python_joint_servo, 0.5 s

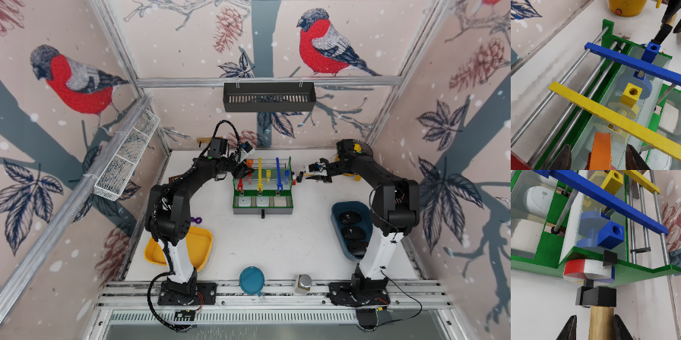R joints 1 110 87 -44 -48 -96, 431 -174 146, 25 75 -61, 89 7 45, 29. L joints -15 106 84 -23 37 32, 449 87 178, 39 -73 -57, -88 -47 0, 44. Camera -150 55 848, 66 1 -75, 0 -100 -1
right.servo_j([0.009, 1.921, 1.520, -0.761, -0.839, -1.667])
right.gripper.move(0.029)
left.servo_j([-0.256, 1.855, 1.467, -0.403, 0.653, 0.558])
left.gripper.move(0.044)

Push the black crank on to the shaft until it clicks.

right.servo_j([-0.021, 1.942, 1.526, -0.727, -0.828, -1.662])
